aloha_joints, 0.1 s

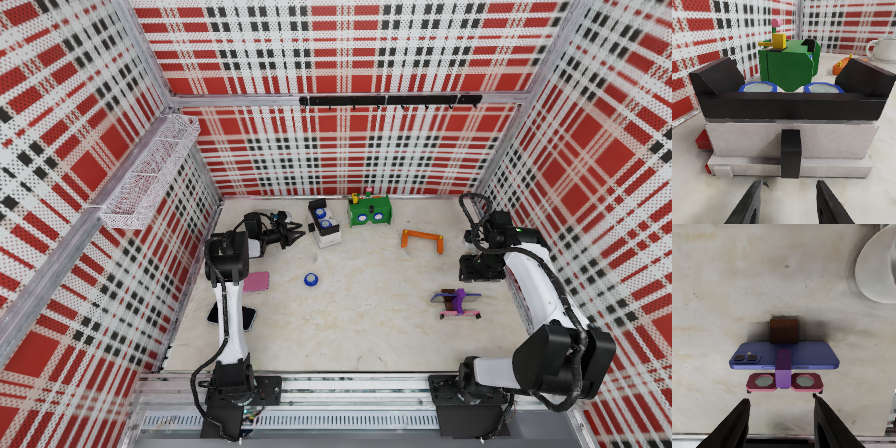R joints -8 78 71 -72 -1 -8, 260 -336 169, 17 -1 -99, 1 -100 1, 42. L joints 5 143 83 37 71 23, 536 191 48, 38 -92 -13, -92 -38 0, 40. Camera -122 51 885, 63 0 -77, 0 -100 0
[0.086, 2.494, 1.444, 0.641, 1.237, 0.397, 0.42, -0.141, 1.366, 1.233, -1.256, -0.021, -0.145, 0.43]

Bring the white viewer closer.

[0.085, 2.499, 1.440, 0.640, 1.241, 0.390, 0.41, -0.141, 1.366, 1.233, -1.256, -0.021, -0.145, 0.43]
